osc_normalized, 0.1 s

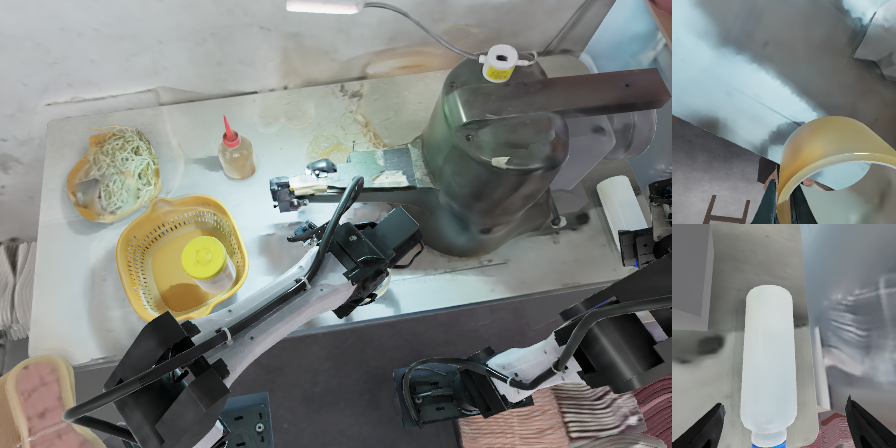R 206 -586 87, 64 -31 -70, -6 -93 36, 86. L 186 -46 91, 15 -2 -99, 54 -83 10, 8. Camera -18 17 874, 38 -7 -92, -16 -99 1

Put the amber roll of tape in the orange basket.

[0.000, 0.000, 0.000, 0.000, 0.000, 0.000, -0.87, -0.001, 0.067, 0.052, 0.005, -0.025, -0.056, 1.00]
